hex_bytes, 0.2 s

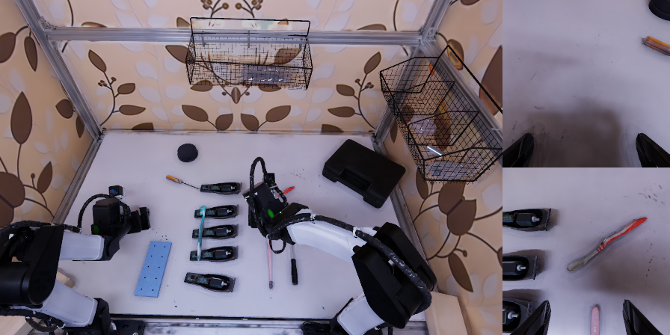R 45 765 465, -5 76 65, 100 4 3, 65. L -384 834 492, -6 64 76, 99 -7 14, 93. Camera 862, 0 77 64, 100 0 0

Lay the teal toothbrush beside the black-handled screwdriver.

7F25A17D38146777E2698800800800800800800000
